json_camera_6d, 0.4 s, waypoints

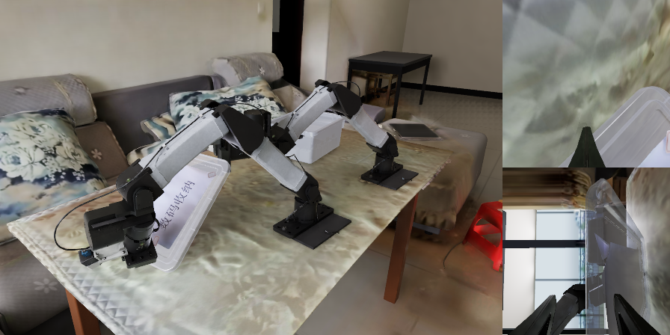R -147 -30 978, -91 16 -37, 0 92 39, 64. L -274 214 879, -30 63 72, -43 -76 49, 0. Camera 553, 0 -92 -39
{"right": {"position": [-0.147, -0.030, 0.978], "rotation": [-0.405, -0.353, 0.843, -0.001, 0.922, 0.386], "gripper": 0.064}, "left": {"position": [-0.274, 0.214, 0.879], "rotation": [-0.853, 0.158, -0.497, -0.425, -0.763, 0.487], "gripper": 0.000}}

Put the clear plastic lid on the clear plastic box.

{"right": {"position": [-0.142, -0.054, 0.970], "rotation": [-0.422, -0.341, 0.840, -0.029, 0.931, 0.364], "gripper": 0.064}, "left": {"position": [-0.269, 0.216, 0.888], "rotation": [-0.859, 0.189, -0.476, -0.438, -0.754, 0.490], "gripper": 0.000}}
